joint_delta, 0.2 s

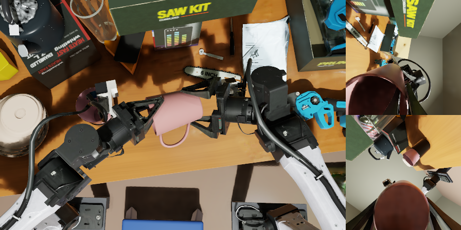R joints 23 78 64 -22 -53 98, 279 -36 284, 14 93 -35, -65 -18 -74, 80. L joints -41 60 49 2 9 -96, 271 34 327, 65 -75 -15, 19 -3 98, 10. Camera 109 -3 954, 22 1 -98, 3 -100 0

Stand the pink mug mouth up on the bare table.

R500500499500497495511 L501500498501498496490
